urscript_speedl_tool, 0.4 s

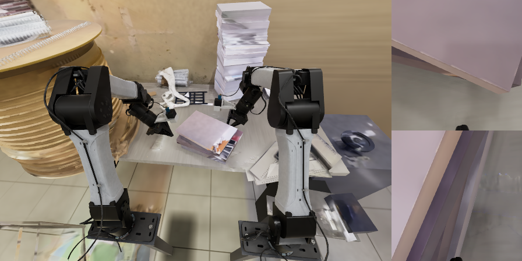R 126 499 471, -47 87 -17, 17 27 95, 0. L -129 509 443, 65 75 -12, -20 1 -98, 0. Camera 552, -3 74 67, 100 4 0

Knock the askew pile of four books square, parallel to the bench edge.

speedl(in_tool([0.045, 0.022, -0.027, -0.21, -0.01, 0.00]), a=5) # right
rq_move(255) # right
speedl(in_tool([-0.001, 0.000, 0.001, -0.01, 0.00, 0.00]), a=5) # left
rq_move(255) # left
